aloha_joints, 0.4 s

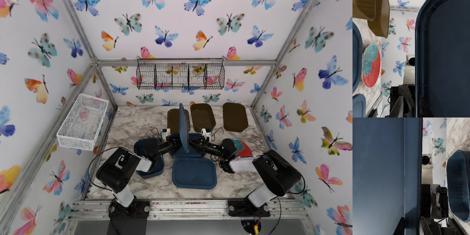R joints 31 93 28 71 -41 97, 281 -9 213, 32 95 7, -3 9 -100, 18. L joints -29 97 27 74 37 -97, 303 23 197, 40 -91 5, 4 7 100, 20. Camera -122 67 906, 64 0 -77, -1 -100 0
[-0.504, 1.699, 0.478, 1.300, 0.650, -1.701, 0.21, 0.546, 1.632, 0.486, 1.242, -0.714, 1.696, 0.20]

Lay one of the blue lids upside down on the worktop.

[-0.537, 1.722, 0.517, 1.292, 0.606, -1.707, 0.21, 0.547, 1.636, 0.484, 1.246, -0.713, 1.697, 0.00]
